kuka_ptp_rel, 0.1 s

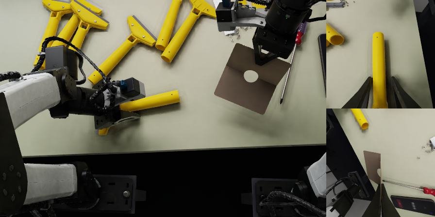R joints 12 105 85 -85 -15 -59, 264 -133 119, -30 20 -93, 87 -33 -36, 1. L joints 8 85 27 -31 45 87, 196 138 14, 11 -70 -70, -98 -18 3, 42. Camera -4 -1 697, 27 10 -96, 3 -100 -9

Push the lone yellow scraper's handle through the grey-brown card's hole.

R: GRIP(0.0)
L: PTP_REL {A1 0.03, A2 -0.18, A3 0.12, A4 -0.20, A5 -0.09, A6 -0.13}
L: GRIP(0.0)
